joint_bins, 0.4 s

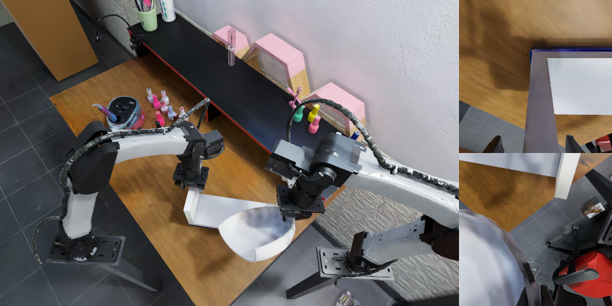R joints 67 79 80 -87 -13 64, 57 -170 321, -18 16 -97, 5 -99 -17, 10. L joints -53 120 89 -67 6 -47, 197 102 149, -18 5 -98, -11 -99 -3, 52. Camera -174 -31 965, 54 2 -84, 5 -100 1

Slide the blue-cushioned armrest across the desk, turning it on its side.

128 128 128 128 128 128 0 128 128 128 128 128 127 0
